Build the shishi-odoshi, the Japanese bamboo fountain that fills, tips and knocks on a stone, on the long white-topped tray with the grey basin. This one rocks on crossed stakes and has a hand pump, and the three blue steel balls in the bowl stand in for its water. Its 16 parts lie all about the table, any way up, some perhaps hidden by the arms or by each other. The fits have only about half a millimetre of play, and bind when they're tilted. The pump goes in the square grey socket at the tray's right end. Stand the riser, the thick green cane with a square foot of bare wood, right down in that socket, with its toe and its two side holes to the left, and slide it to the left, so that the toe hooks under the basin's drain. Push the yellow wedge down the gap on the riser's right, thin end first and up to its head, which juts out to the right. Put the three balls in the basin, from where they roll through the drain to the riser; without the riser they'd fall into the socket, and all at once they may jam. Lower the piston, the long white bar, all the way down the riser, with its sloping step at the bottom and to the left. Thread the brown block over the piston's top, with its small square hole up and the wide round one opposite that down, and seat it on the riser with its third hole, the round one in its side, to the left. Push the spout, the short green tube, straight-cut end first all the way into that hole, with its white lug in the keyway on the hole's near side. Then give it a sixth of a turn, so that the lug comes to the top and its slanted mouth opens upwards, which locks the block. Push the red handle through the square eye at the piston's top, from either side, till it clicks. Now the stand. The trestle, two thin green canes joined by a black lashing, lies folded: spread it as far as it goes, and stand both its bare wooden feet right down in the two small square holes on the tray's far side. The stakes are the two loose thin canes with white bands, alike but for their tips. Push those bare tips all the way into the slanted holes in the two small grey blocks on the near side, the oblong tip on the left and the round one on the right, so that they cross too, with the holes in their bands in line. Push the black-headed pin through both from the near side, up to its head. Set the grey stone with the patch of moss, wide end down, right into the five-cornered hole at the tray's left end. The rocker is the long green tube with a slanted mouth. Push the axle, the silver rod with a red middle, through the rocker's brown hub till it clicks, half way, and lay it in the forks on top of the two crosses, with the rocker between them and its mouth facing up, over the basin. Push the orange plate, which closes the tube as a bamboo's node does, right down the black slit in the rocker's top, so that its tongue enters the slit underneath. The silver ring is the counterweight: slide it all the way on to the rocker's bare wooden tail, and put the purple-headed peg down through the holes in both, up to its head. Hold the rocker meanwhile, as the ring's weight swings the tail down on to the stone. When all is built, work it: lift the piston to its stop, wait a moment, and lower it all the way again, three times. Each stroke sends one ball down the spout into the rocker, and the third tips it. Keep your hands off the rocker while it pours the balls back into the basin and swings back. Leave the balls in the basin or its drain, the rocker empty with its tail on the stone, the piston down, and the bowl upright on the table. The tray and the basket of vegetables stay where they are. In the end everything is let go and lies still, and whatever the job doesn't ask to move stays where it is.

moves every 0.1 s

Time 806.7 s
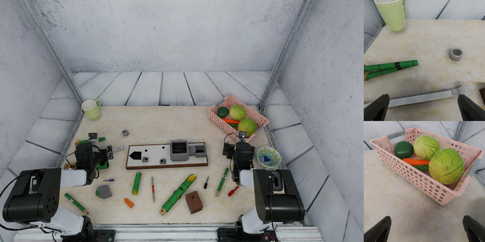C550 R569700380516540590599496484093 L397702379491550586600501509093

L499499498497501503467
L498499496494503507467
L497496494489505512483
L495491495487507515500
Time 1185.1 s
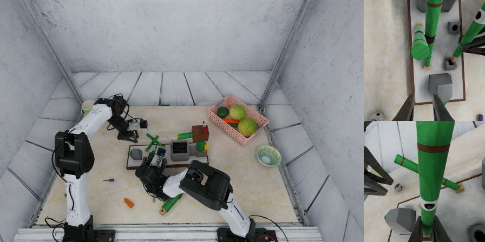C550 R461700366480522596587550507013 L445694383541591494501493400026

R501494503502502502490
R502498502
hold
hold
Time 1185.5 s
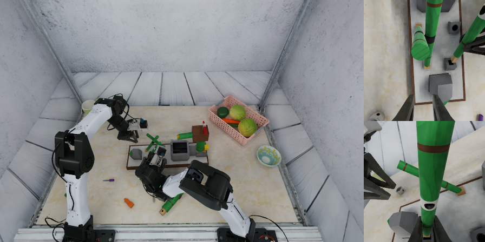C550 R462699366481520596586551506013 L445694383541591494501493400026

hold
hold
R499503501500499499490
R499505501500497498490
R498504501
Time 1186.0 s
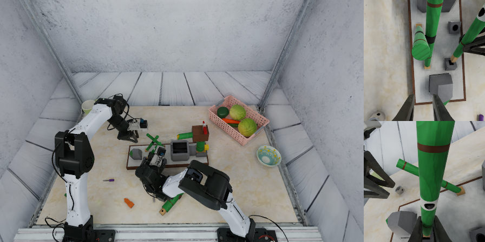C550 R461700366481520596587550507013 L445694383541591494501493400026

R498503500
R498503499
R497505499
R496507499
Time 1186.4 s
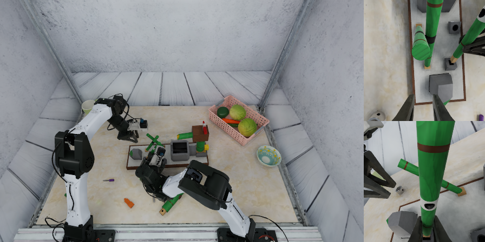C550 R461700367481519596587549507013 L445694383541591494501493400026

R496508499
R495507499
R494504499
R494502499
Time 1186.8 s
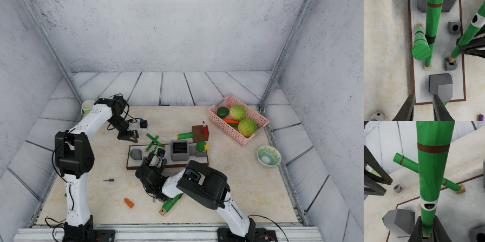C550 R461702367481520596587548507013 L445694383541591494501493400026

R495501499
R496502499
R496503498
R496504498
R497504498
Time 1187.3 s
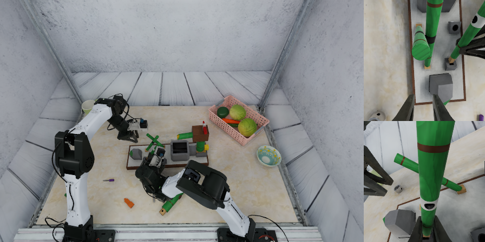C550 R461702367481520596587549507013 L445694383541591494501493400026

R497504498
R497504498
R497504498
R497504498
R497504498
R497504499
R497504499
R497504499
R498504499
R498504499
R498504499
R498503499
R498504499
R498504499
R498504499
R501497499
R504491500
R506489500
R506487499
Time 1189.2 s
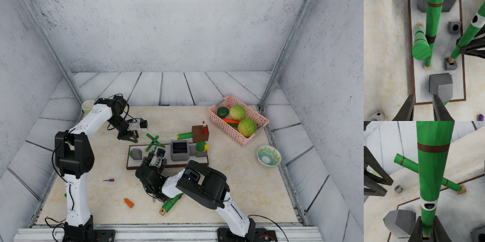C550 R461702367480520596587549508013 L445694383541591494501493400026

R504487497
R504487497
R505488498
R504489498
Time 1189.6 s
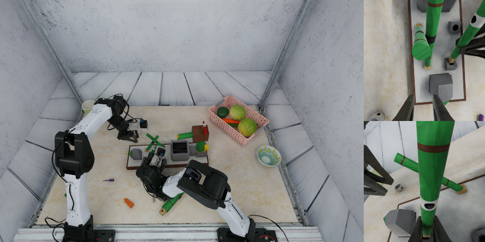C550 R461702367479520596587549508013 L445694383541591494501493400026

R503491498
R502493498
R500496498
R499498498
R498499498
R497501498
R497500498
R498500498
R497501498
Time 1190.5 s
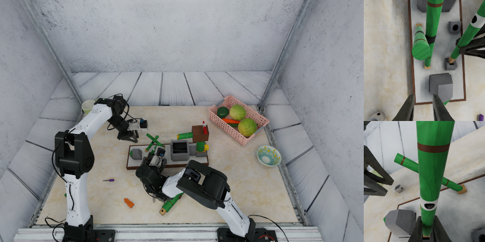C550 R461702367480520596587549508013 L445694383541591494501493400026

R497502497
R497502497
R497503497
R497503497
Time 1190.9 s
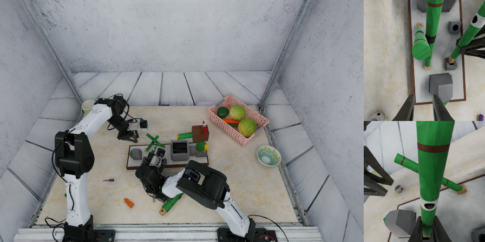C550 R461702367481519596587549508013 L445694383541591494501493400026

R497503497
R497503497
R497503497
R497503498
R497503498
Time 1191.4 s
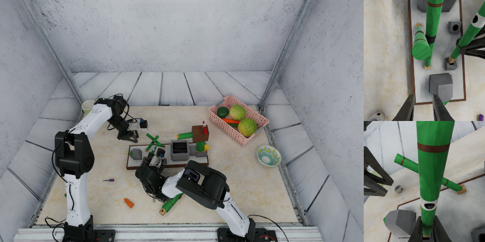C550 R461702367481519596587549507013 L445694383541591494501493400026

R497503498
R497503498
R497503498
R497502498
R497503498
R497503498
R497503498
R501496499
R504490499
R505488499
R506486499
R505486498
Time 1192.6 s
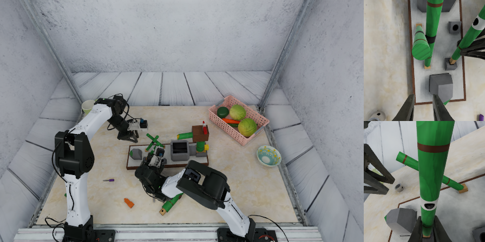C550 R460702366480520596587549508013 L445694383541591494501493400026

R506485497
R506486497
R505488497
R504490497
R502492497
R501494497
R500496497
R499498497
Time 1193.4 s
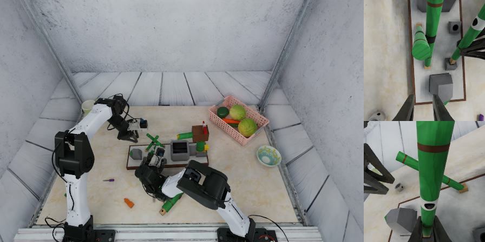C550 R460702367479521596587549508013 L445694383541591494501493400026

R498499497
R499498497
R500497497
R501496497
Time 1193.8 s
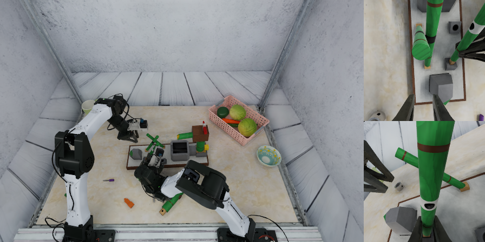C550 R459703367479521595587549508013 L445694383541591494501493400026

R501496496
R501497496
R501497496
R501497496
R501498496
R501497496
R500498496
R500498496
R500498496
R500498496
R500498496
R500498497
R500498497
R500498496
R500497497
R500498497
R498504497500499500490
R496510498
R494514498
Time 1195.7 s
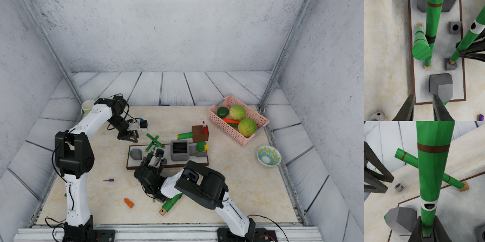C550 R459703366480520596587549507013 L445694383541591494501493400026

R492518498500498499490
R492521496498496497490
R493521495496494496490
R494520494496494495490
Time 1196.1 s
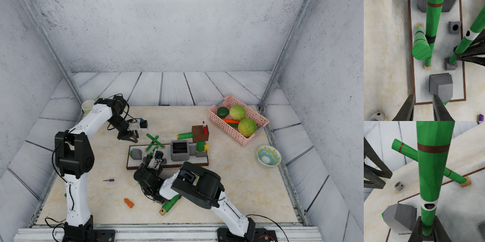C550 R458706366480519596586550508013 L445694383541591494501493400026

R494519494496494495490
R494519494496494495490
R495518494496494495490
R495518494496494494490
R495518494496494494490
